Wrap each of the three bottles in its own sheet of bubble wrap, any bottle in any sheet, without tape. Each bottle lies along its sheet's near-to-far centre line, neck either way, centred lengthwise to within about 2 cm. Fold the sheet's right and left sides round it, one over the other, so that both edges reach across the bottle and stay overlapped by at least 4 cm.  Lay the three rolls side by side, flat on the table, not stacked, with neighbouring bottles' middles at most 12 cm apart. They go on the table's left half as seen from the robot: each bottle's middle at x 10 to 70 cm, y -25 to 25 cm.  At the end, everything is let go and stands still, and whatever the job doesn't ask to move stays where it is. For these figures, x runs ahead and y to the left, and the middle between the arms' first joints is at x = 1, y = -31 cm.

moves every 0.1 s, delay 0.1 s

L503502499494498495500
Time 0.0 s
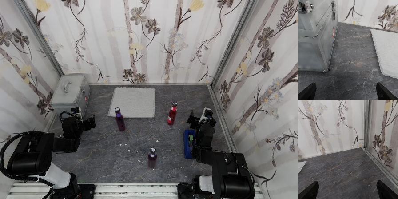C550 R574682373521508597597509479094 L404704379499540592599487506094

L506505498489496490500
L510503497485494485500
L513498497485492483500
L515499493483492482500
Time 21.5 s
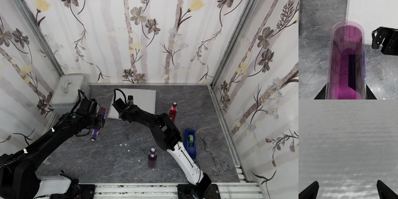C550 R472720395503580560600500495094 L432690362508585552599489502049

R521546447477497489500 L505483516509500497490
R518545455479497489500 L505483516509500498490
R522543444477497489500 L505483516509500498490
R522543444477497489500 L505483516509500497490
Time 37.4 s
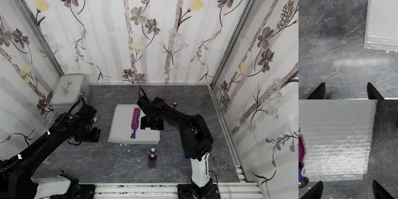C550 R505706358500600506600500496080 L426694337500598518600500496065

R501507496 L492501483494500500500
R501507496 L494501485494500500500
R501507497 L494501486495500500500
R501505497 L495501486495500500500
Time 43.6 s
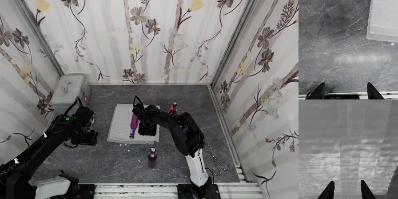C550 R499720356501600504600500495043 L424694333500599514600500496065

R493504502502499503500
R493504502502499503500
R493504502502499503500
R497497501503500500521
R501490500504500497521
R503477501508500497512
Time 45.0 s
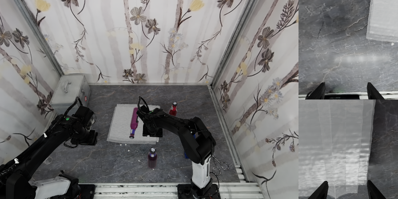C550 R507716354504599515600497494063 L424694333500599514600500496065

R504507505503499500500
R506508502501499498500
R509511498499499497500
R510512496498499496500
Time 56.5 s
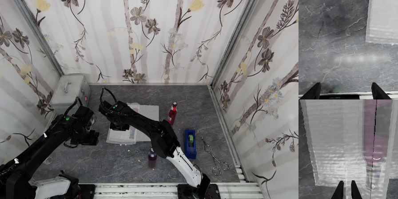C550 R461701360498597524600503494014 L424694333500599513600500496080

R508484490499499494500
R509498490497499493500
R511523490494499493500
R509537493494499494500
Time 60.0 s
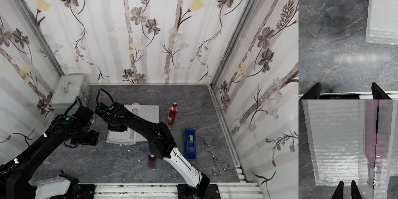C550 R461704358504597525600498494014 L424694333500599513600500496080

R502492498
R501492499
R501492499
R500492499
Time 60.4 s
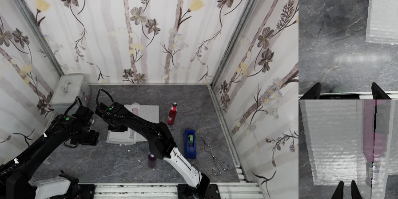C550 R462704358505597524600497494014 L424694333500599513600500496080

R500492500
R500492500
R510481502
R521471504
R529461504499499501500
R538461505
R543469506497499501500
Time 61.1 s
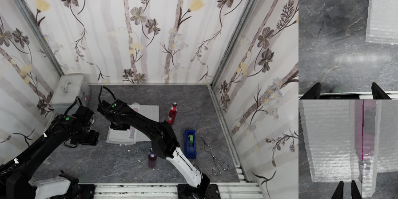C550 R466698359505597524600497494014 L424694333500599513600500496080

R546479503496498500500
R530487501496498501500
R529491498497497501500 L510504509499500500500
R531492495497497502500 L520508519498501501500
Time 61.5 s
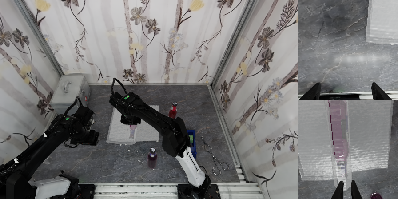C550 R480692361507597522599495491014 L424694333500599513600500496080

R539491493497497502500 L528511527497501501500
R526488496498497503500 L522508520
R526487497500498504500 L522506521500499499500
R528490492500497504500 L524506523
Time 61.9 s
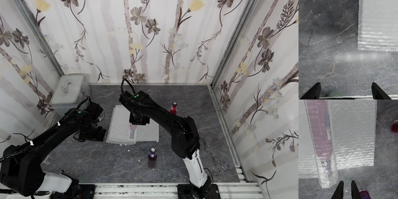C550 R492690360508598519599494491014 L431698339499600508600501494080

R537493485499496503500 L531509527499499499500
R525491489499497504500 L523510519
R524487491501497504500 L524510519
R524488487502497504500 L525509519500499499500
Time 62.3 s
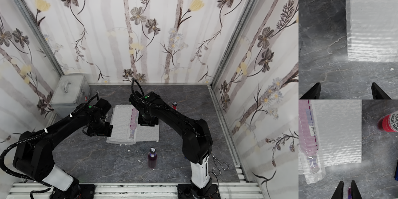C550 R503687357507598518599495491014 L438701347499600506600501494080

R533490478501496503500 L532511525
R523490483501497503500 L524510518
R524488487502497503500 L524512517499499500500
R526491486502497503500 L526512517
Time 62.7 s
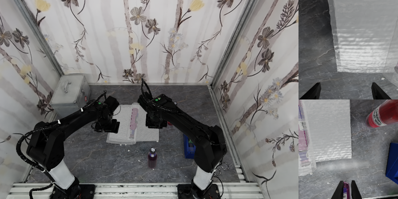C550 R512684351505598520600496493014 L446704353499600506600501494080

R536493479501497502500 L532515523498499500500
R526492485501498502500 L523513513
R525492486502497503500 L512508505
R528497485501497502500 L503502498
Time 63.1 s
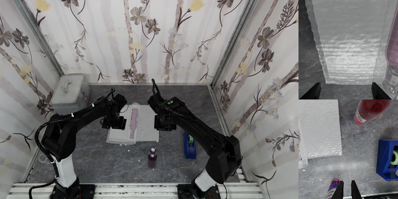C550 R521681347505597522600497492014 L453707360499600504600501494080

R534501481500497502500 L502500498
R526499486500497502500 L502500498
R520498487501496502500 L502500498
R516501487500496502500 L502501498
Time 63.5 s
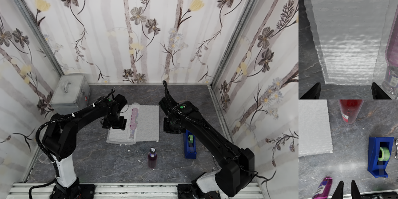C550 R532679343504597524600498492014 L454707360499600504600501494080

R516503486499497502500 L502501497
R514501488500497502500 L502501497
R511501490500497502500 L502501497
R508503490499497502500 L502501497
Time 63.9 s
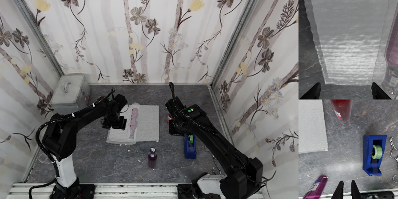C550 R537679340504597526600498493014 L454707360499600504600501494080

R507503491499497501500 L502501497
R506503491499497501500 L502501497
R507503491499497502500 L501501497
R508503492 L500501498
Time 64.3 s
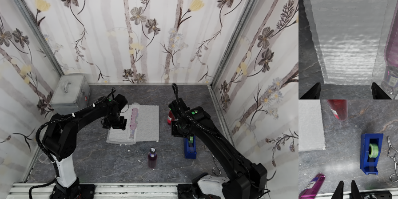C550 R540679338503597526600498493014 L454707360499600504600501495080

R505503493
R500503494499498501500
R498504495498498501500
R498504496
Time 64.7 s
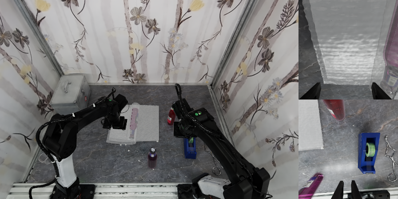C550 R541678338503596526600499493014 L454707360499600504600501495080

R499504496
R499504497
R499504497
R498504497
R498504497
R498504497
R499504497
R499504497
R499504497
R498504497
R498504497
R498504497
R498503498
R498503498
R498503498
R498503498
R499503498
R499503498
R498503498
R498503498
R498503498
R498503498 L496514499500500500494
R498503498 L492529498500498500494
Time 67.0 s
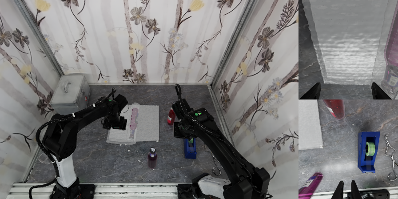C550 R541679337503597525600498493014 L454708359499600503600501495078

R498503498 L494527499
R499502498 L499524506503499498500
L503522513505499497500
L501525510502499499500
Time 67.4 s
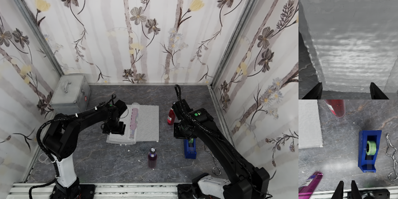C550 R541680336503597524600499494014 L452717356498600501600502495075

L499526506499499501500
L500524500497499500500
L501526495495499500500
L500530490493499500500
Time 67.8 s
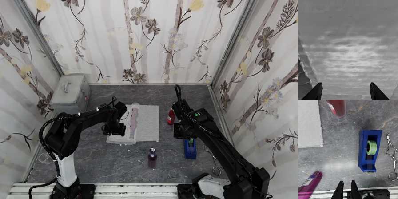C550 R541679336502597524600499494014 L452720356498600500600502495074

L500530490493500500500
L500533488492500500500
L499535486492500501500
L499537484491500501500
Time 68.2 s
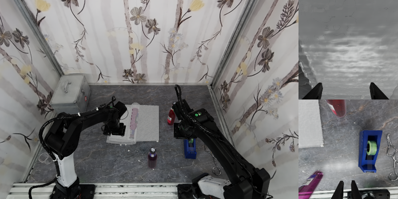C550 R541679336502597524600499494014 L452720356500600499600500495074

L499539482490500501500
L500541481489500501500
L501542480489500500500
L501543479488500500500
L501543479488500500500
L501543479488500500500
L501543479488500500500
L501543479488500500500
L501543479488500500500
L501543479488500500500
L501543479488500500500
L501543479488500500500
L501543479488500500463
L501543479488500500463
L500544477487500501478
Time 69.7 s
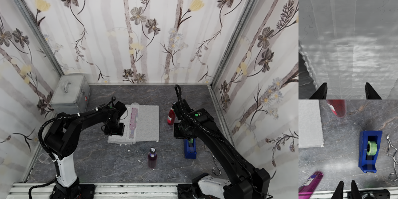C550 R541679336502597525600499494014 L453720356501600500600499495039

L499543478488500502500
L498541479488500502500
L498540479488500502500
L498540479488500502500
L498540479488500502500
L498540479488500502500
L498540479488500502500
L498540479488500502500
L498540479488500502500
L498540479488500502500
L498540479488500502500
L499527484494500502526
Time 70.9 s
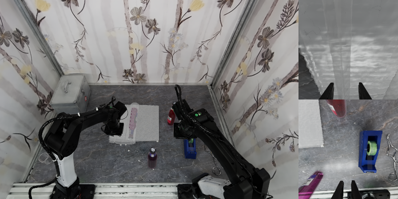C550 R541679336502597525600499494014 L453720356501600499600499495038

L499513489499500502526
L498501494504499503516
L493490500508498504500
L492478505509497504500
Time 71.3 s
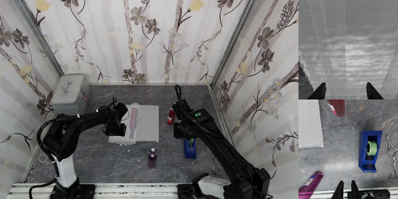C550 R541679336502597525600499494014 L454720355502600504600498494063

L492466512512498503500
L484466515514499501500
L475469515516499500500
L474483512513500500500
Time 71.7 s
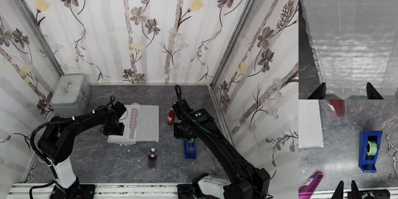C550 R541679336502597525600499494014 L451713356501599512600500495063

L474496511509499501500
L486510512507501501500
L495516513507501500500
L499512513507501499500
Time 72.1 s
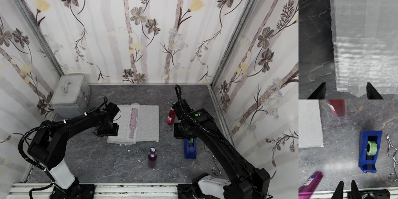C550 R541679336502597525600499494014 L444716354499599514600501496063

L499510511504501500500
L497510507502500501500
L496511504501500502500
L495511501500500502500
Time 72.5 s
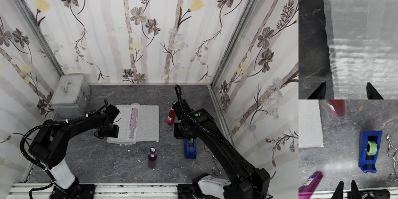C550 R541679336502597525600499494014 L444719355500599514600501496063

L495510501499500502500
L494511499
L493514497498500503500
L493516496497500503500
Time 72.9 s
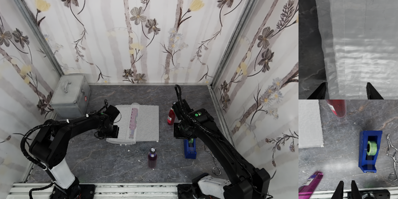C550 R541679336502597525600499494014 L444720355500599514600501496063

L492516495496500503500
L493516495496500503500
L493516495497500503500
L493516495497500503500
L493516495497500503500
L492516495497500503500
L492516495497500503500
L493516495497500503500
L493516495497500503500
L496516495497500504460
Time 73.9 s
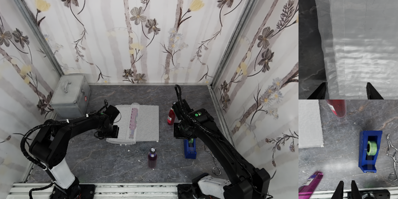C550 R541679336502597525600499494014 L444720355500599514600501496063

L499516495497500504460
L497516495497500505460
L495514494496499505474
L498513493496499504478
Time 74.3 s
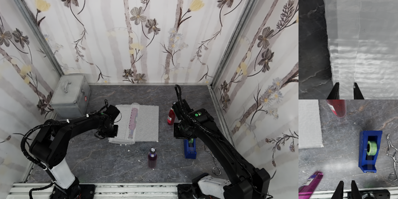C550 R541679336502597525600499494014 L445720355501599515600500495022

L498511494496499504478
L498509494496499504478
L498509494496499504490
L498510494496499503490
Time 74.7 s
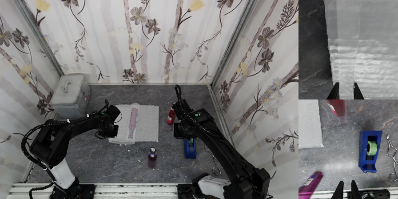C550 R541679336502597525600499494014 L445720355500599515600501495022

L498510494496499503490
L498510494496499503490
L498510494496499503490
L498510494496499503490
L498510494496499502490
L498510494496499502490
L498510494496499502504
L498510494496499502500
L498510494496499502500
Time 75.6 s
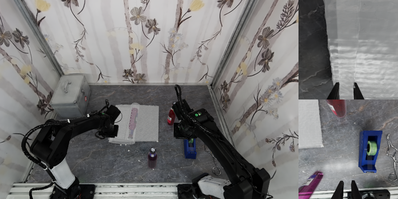C550 R541679336502597525600499494014 L445720355499599515600501495022

L498510494496499502490
L498510494496499502490
L498510494496499502490
L498510494496499502504
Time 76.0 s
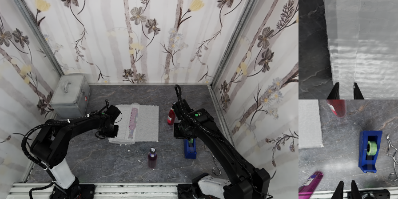C550 R541679336502597525600499494014 L445720355499599515600501495022

L498510494496499502500
L498510494496499502490
L498510494496499502490
L498510494496499502504
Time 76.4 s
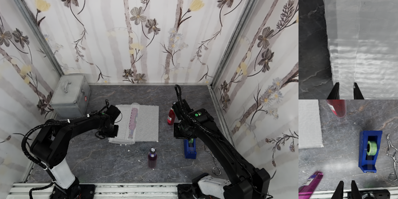C550 R541679336502597525600499494014 L445720355499599515600501495022

L498510494496499502500
L498510494496499502490
L498510494496499502490
L498510494496499502490
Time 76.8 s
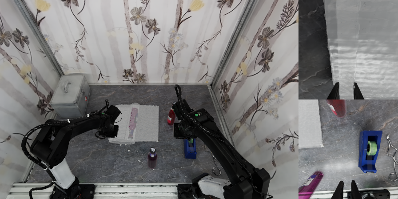C550 R541679336502597525600499494014 L445720355499599515600501495022

L498510494496499502490
L498510494496499502490
L498510494496499502490
L498510494496499502490
L498510494496499502490
L498510494496499502490
L498510494496499502490
L498510494496499502490
L498510494496499502490
L498510494496499502490
L498510494496498502490
L496502497500498501514
L494495500505498499507
L489493500505498499500
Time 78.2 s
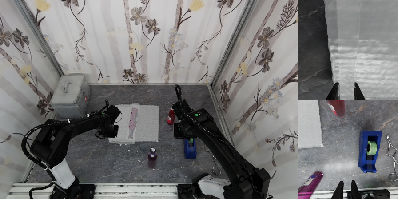C550 R541679336502597525600499494014 L444719355498599517600503495032

L488492501504499498500
L488492502
L491492505
L495492504503501499500
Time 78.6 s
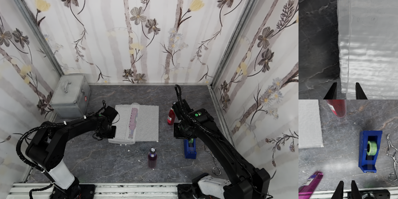C550 R541679336502597525600499494014 L442719354499599517600501496029

L501494504503501499500
L504495504503501499500
L506496504503500499500
L507498505503500499500
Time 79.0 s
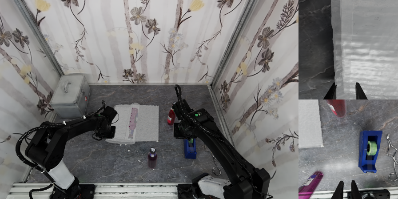C550 R541679336502597525600499494014 L441719354499599517600502496029

L508500505503500499500
L509501505503500499500
L507501504
L506501504
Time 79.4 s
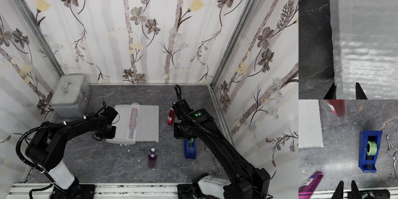C550 R541679336502597525600499494014 L442719354499599517600502496029

L504501505
L504501505
L504501505
L504501505
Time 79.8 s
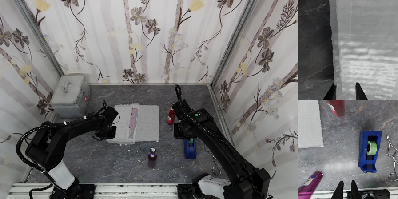C550 R541679336502597525600499494014 L442719354499599517600502496029

L504501505
L504501505
L503501505
L503500505
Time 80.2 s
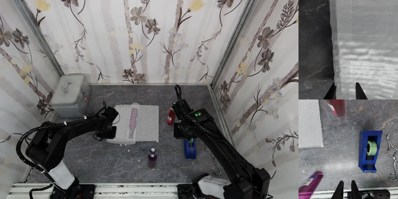C550 R541679336502597525600499494014 L443719354499598517600501496029

L502500505
L502500505
L502500505
L501500505
L501500505
L504500504502500500471
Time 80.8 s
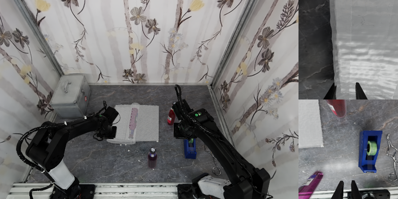C550 R541679336502597525600499494014 L443720354499598517600501496029

L507499504502500500471
L506500502501500500488
L502500500
L502499500
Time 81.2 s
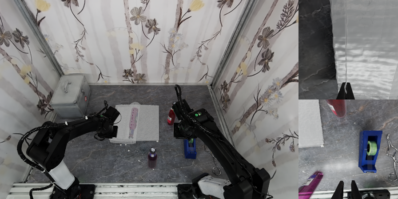C550 R541679336502597525600499494014 L445719355500598519600501495002

L502499500
hold
hold
hold
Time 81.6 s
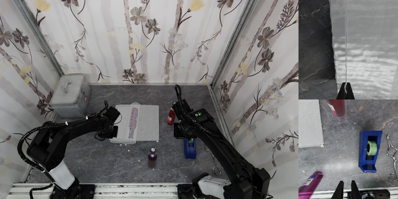C550 R541679336502597525600499494014 L445719355500598519600501496002

hold
hold
hold
hold
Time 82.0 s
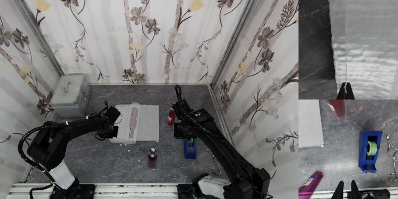C550 R541679336502597525600499494014 L445719355499598519600501496002

L500486500
L500473499
L510457499
L519445498
L528445495
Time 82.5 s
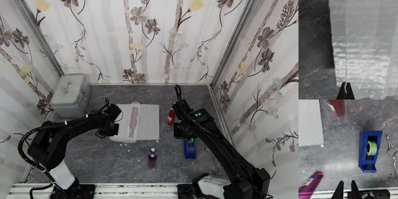C550 R541679336502597525600499494014 L449711357500598519600501495002

L530451491
L531463490
L532473491
L533484493499498503498
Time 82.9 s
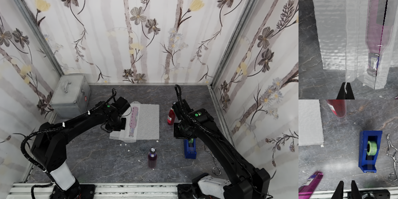C550 R541679336502597525600499494014 L461699356502598520600499495002

L532490493499498503498
L529496495499498504498
L526501495500498503498
L523508496500497503498
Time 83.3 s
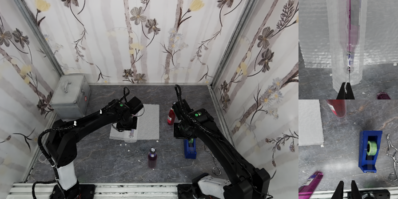C550 R541679336502597525600499494014 L477697355503598520600498494002

L519512496500497503498
L513509497500498503498
L509510498
L506509499
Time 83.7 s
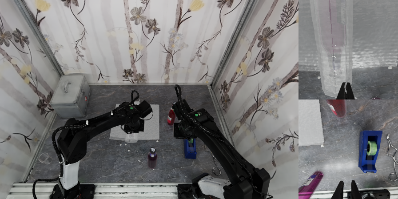C550 R541679336502597525600499494014 L483702354500598520600501495002

L506509499
L505508499
L503507499
L501506499
